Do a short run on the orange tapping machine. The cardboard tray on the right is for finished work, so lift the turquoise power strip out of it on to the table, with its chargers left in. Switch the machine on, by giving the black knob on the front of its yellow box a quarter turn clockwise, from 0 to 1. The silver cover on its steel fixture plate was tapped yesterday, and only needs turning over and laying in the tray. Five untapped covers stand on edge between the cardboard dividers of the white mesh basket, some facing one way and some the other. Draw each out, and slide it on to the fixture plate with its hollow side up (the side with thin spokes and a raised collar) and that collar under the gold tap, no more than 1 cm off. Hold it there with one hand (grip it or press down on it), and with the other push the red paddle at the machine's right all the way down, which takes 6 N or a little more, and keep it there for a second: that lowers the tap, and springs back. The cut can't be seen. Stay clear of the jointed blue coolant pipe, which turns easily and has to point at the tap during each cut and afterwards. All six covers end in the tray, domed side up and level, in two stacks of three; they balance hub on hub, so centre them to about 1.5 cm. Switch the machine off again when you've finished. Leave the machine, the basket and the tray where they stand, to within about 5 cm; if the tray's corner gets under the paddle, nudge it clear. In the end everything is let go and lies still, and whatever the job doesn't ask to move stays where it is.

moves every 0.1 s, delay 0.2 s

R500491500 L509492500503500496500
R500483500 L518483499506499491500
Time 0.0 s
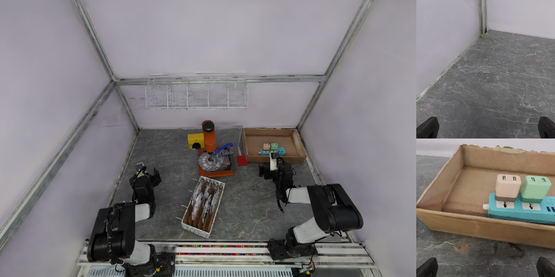C548 R580702382493541591600497509092 L413695366464531588593502537092

R502466503499502502500 L533466498511498483500
R504451507500505503500 L543451497516496477500
R512454515495515510500 L547445497518495471500
R519470518488524517500 L547446498518494467500
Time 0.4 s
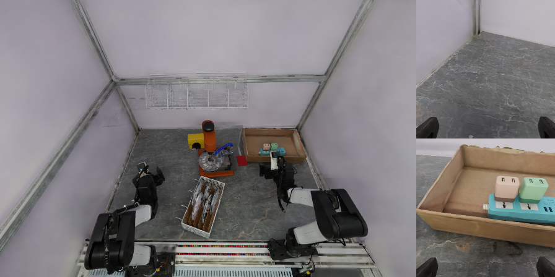C548 R580697382494542591600498508092 L420690366468529590593492536092

R525494519480531524495 L548454496517493464494
R528508517477535527495 L551461495516493461494
R529517514476536527495 L554468494516494458490
R529518512477537527500 L555469494518494456493
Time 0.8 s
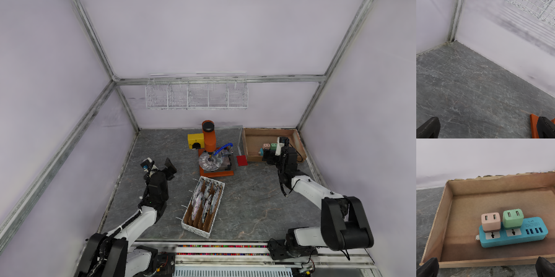C548 R585682391505546589598513488089 L440674366477520595585457530088

R529514510480536525500 L557474495518494453487
R527512509482535524500 L559478497518495451490
R524511506483532522500 L560480498519496449485
R522511505483531521500 L561477498520497447490
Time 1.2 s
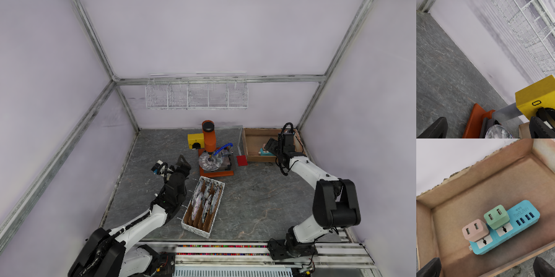C548 R592684399517564574583531453086 L462667364485515598560423521074

R521510504483529520494 L550476498518498452489
R519509503484527519494 L540476499516498458494
R517510500484525518500 L519478500511497471500
R514510498484524518500 L507482501508497481500
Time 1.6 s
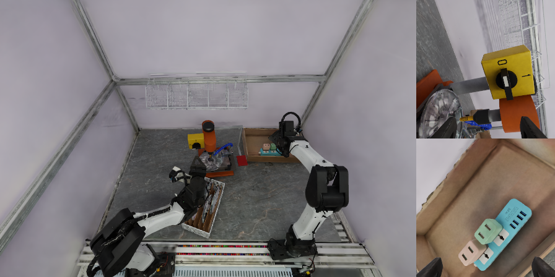C548 R599685405522577560558539429082 L483666362492508599522403509057

R511510498485522517500 L500487501505497489500
R510510497485521517500 L500490501503498494500
R508510495486519515500 L501492501502499496500
R507509494486517514500 L502493501502499497500
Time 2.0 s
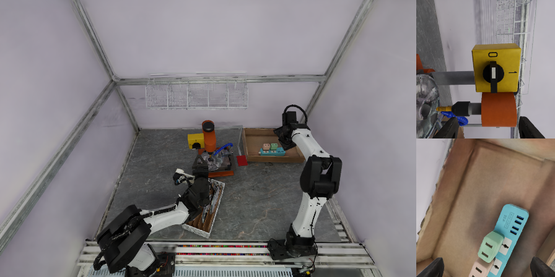C548 R604685410521586547534539414081 L486663362491503600504400503056

R506509492486516513500 L502494501
R505509492487515513500 L502496500
R504509490488512511495
R503509488488510510495
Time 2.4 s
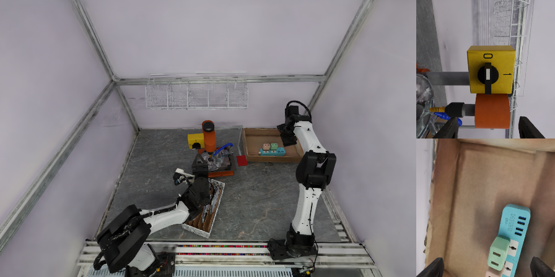C548 R608686414517591537513535407081 L486660363489501599501400501056

R500508486490507507500
R498507486491504505500
R497507485492502503500
R498506489494502502500
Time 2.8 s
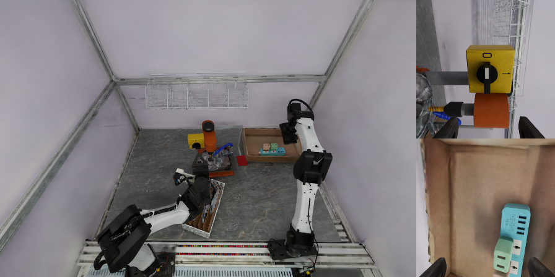C548 R609687414513594532504532405076 L487660363489501599501400501056

R499506491495501502500
R499506492495501502500
R499505493496501501500
R500504495
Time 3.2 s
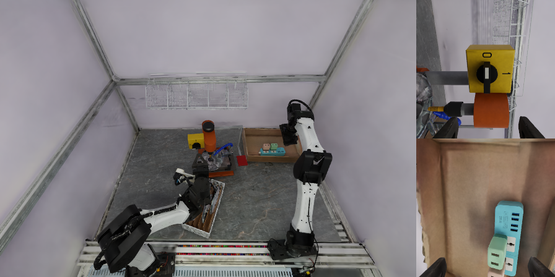C548 R609687413512595529503529404076 L487660363489501599501400501056

R501502497
hold
hold
hold
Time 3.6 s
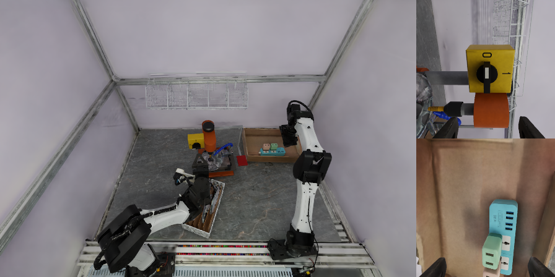C548 R609688411512596526502526404076 L487660363489501599501400501056

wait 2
R501513500497500501500 L497501513
R502527499494500501500 L494501525500501501500
R503539499491499501500 L492501535500502501493
R502544499490499502500 L490500539500502501493
R502544499490499502500 L493499539500504500493
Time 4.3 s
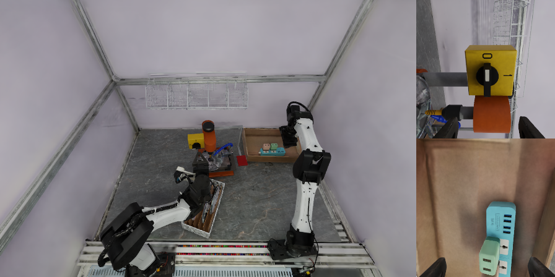C548 R610694411511597522501522402076 L485661368488501599501400502053

R502540499491498502500 L495500538500505500500
R501523502496498501500 L498502526499505501500
R500507502 L500504513498504501500
R499496503 L502503504498503501500
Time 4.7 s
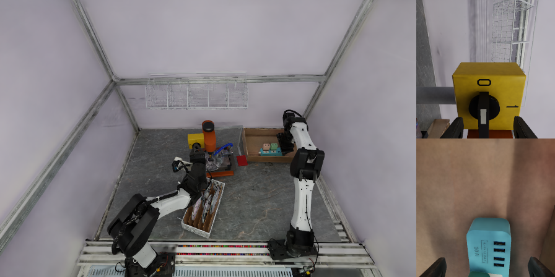C548 R610708411510599512500512401076 L483660379489500599500400500046

R499494503 L501502502
R499494503 L501501502
R499494503
R500502503500498500500
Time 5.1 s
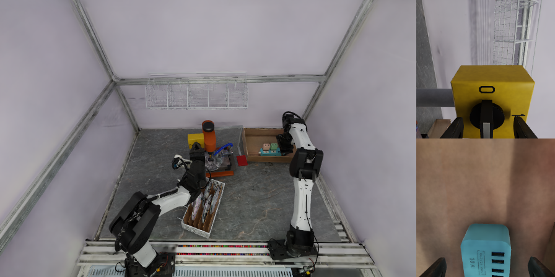C548 R611710410509599510500510401076 L483661381490501600501400502046

R501509503499499500500
R501518503497499501500 L498500501
R501528500494500501500 L498500501
R501524498494500501500 L498499500
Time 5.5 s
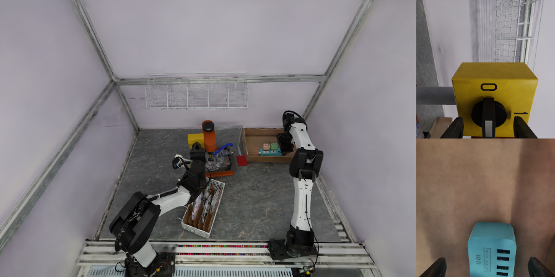C548 R611709412509599512502512401076 L484661381492502600502400502046

R500516494495500501500 L498499500
R500506494496500501500
R500502495
R500502495
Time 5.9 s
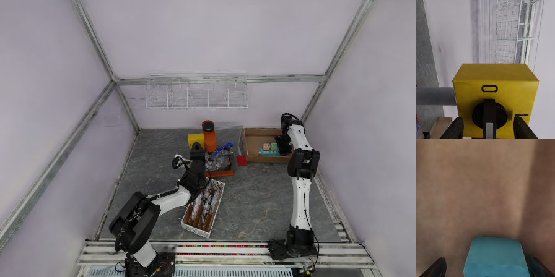C548 R611715413509599509502509400076 L483661381492502600501400503046

R500505495
R500505495
R500505496
R500503498
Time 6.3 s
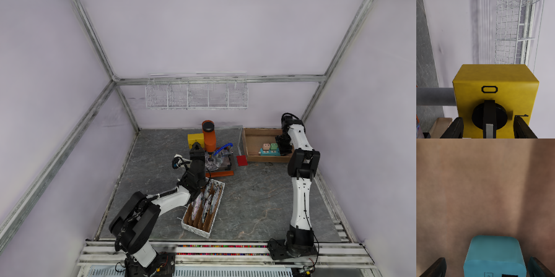C548 R611715412508599508502508400076 L483661381492502600501400503046

hold
hold
hold
hold
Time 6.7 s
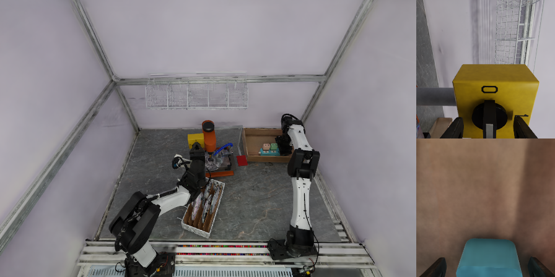C548 R611716411508599506502506400076 L483661381492502600501400503046

hold
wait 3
R500500500501500500460 L500499500500500500460
R500500500501500500460 L500499500501500500460
R500500500500500500460 L500499500500500500474
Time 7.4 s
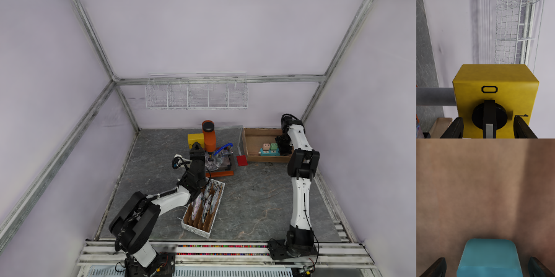C548 R611716411508599507502506400067 L483661381492502600501400503036

R500500501501500500460 L500501500500500500491
R500500500501500500460 L500501500500500500491
R500500500501500500460 L500501500500500500491
L500501500499500510491
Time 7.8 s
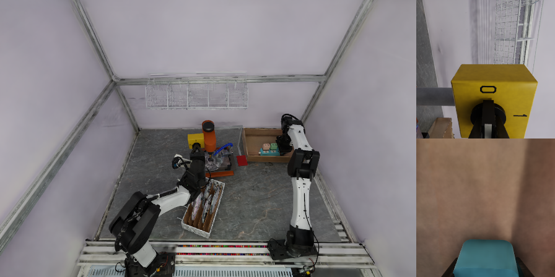C548 R611716411508599506502506400047 L483661381492502600501400502010

L500501500498500519491
R499486503504500500490 L500501500496500537491
R499471506508500500490 L500501500495500552491
R499452507513500500490 L500501500494500562491
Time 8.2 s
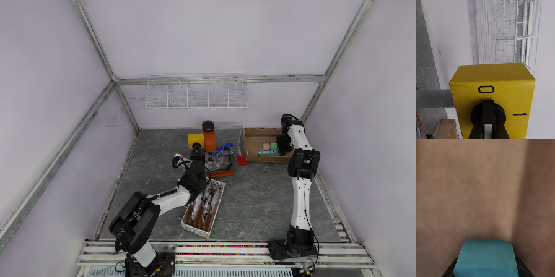C548 R611716411508599507502507400047 L483661381492502600510401503010

R499433507517500500490 L500500500494500567491
R500414506521500500490 L500500500493500570491
R501402508524500500490 L500500500493500571491
R499412498520494500490 L500500500493501571491
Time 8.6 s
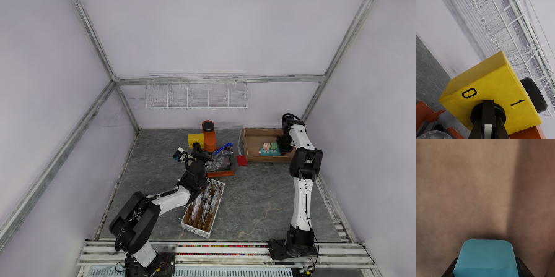C548 R611708410507599513501512401047 L483661381491502600566425508010

R497429488515488499490 L500500500493501572491
R492456473507479498490 L500500500494501562491
R490473467502473497490 L500500500495501553491
R488480460500465495490 L501500500497501535491
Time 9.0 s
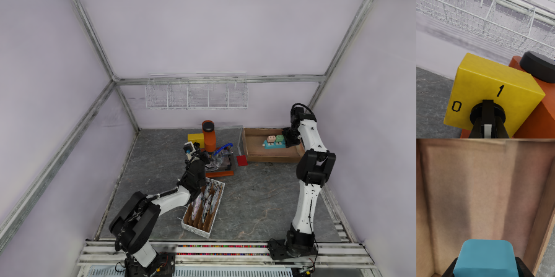C548 R611690407507597525507524403047 L483661381491503600596474509009

R488481458500460495490 L501500500498501522491
R487482453500456494490 L501500500499501510519
R487484452500453494490 L501500500500501507519
R488494455500455494490 L502500486500501504516
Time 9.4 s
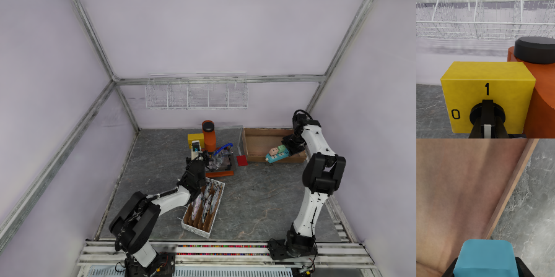C548 R607691391502599517538515409047 L483661381491503600600501509011

R489504459500457495490 L503500473500501499500
R490518466500462496490 L498502461501508486505
R491527471501466496490 L494501456502515473505
R492534476502468496490 L487503468501521463508
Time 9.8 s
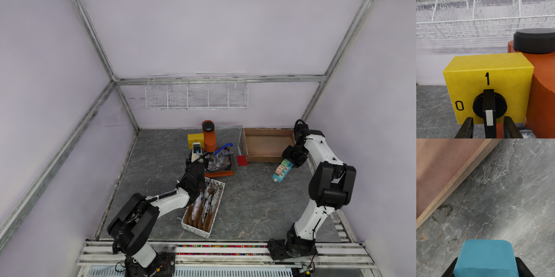C548 R604695373500600510572507431047 L482662377492504600599506508029

R493538479502470496490 L489504482500526458506
R496530491504477496490 L492507493497528458507
R498522502506483497490 L499511494494531459505
R499511512508489497490 L507512493492533460506
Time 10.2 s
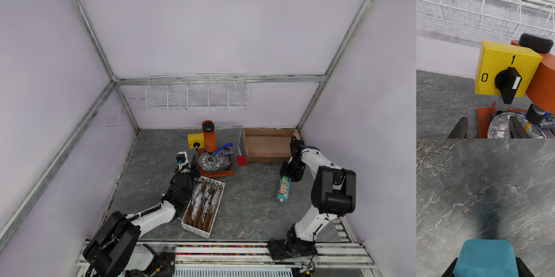C548 R601711360499600502589502455047 L474664368507504600597476494038

R500508513507494498490 L511512493491534461500
R500503510505496498490 L515514494490535463505
R499502506503498499490 L517518495488536465500
R498501502 L519525497485538467500
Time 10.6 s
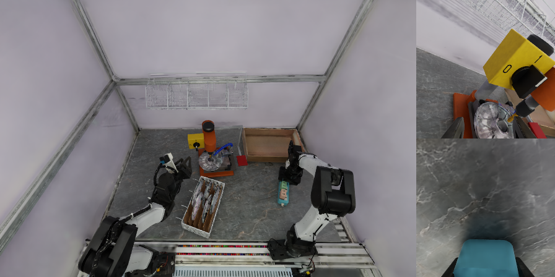C548 R601717361500600508594503465047 L469670369534505594574437476046

R498501500 L520526496483539468500
R498501500 L522524498481541468500
R498501500 L522518500481541469500
R498501500 L521516500479542471506
